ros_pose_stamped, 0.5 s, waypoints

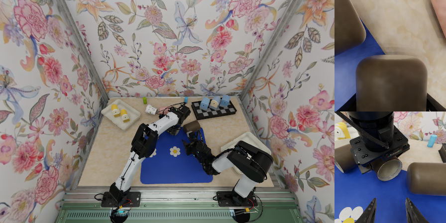R 314 -59 72, 84 45 -30, 47 -88 -1, 40. L 427 28 38, 35 18 -92, 82 -53 21, 75. Camera -130 53 883, 64 1 -77, 0 -100 -1
right_pose: {position: {x: 0.3137, y: -0.0588, z: 0.0717}, orientation: {x: -0.782, y: -0.192, z: -0.575, w: 0.146}}
right_gripper: {position: 0.0399}
left_pose: {position: {x: 0.4273, y: 0.0282, z: 0.0379}, orientation: {x: 0.851, y: 0.485, z: 0.203, w: 0.008}}
left_gripper: {position: 0.0745}

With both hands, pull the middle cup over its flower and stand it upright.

right_pose: {position: {x: 0.3139, y: -0.0604, z: 0.0702}, orientation: {x: -0.783, y: -0.192, z: -0.573, w: 0.144}}
right_gripper: {position: 0.0395}
left_pose: {position: {x: 0.4302, y: 0.0188, z: 0.0544}, orientation: {x: 0.973, y: 0.104, z: 0.194, w: 0.069}}
left_gripper: {position: 0.0684}
